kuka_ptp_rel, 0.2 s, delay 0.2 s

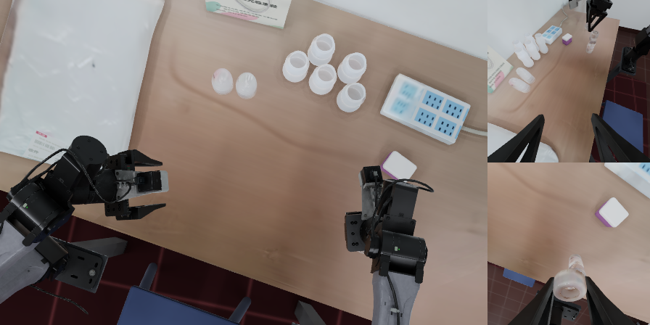R joints 8 83 74 -70 -4 -16, 279 -254 156, 16 11 -98, 41 -91 -3, 44. L joints -23 57 58 -48 33 32, 215 128 232, 31 -70 -64, -92 -40 -1, 70. Camera 208 -39 1412, 8 3 -100, 33 -94 0

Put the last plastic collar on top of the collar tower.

R: PTP_REL {A1 -0.41, A2 0.12, A3 -0.15, A4 -0.54, A5 0.43, A6 -1.58}
R: GRIP(32.6)
L: PTP_REL {A1 0.22, A2 -0.58, A3 -0.71, A4 0.80, A5 -0.09, A6 -0.65}
L: GRIP(70.5)
